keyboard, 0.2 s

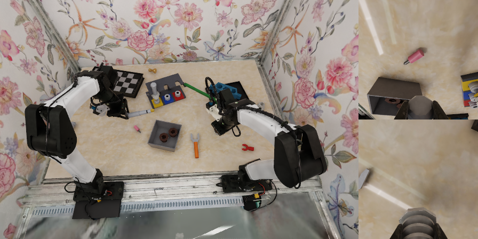R 163 763 425, -11 97 23, 83 -4 55, 33. L -257 710 473, 27 96 2, -3 -1 100, 27. Camera 834, -2 85 53, 100 3 0

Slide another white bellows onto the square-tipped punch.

R> a38 r25 w14 i10 q5 j12 x33 L> x27
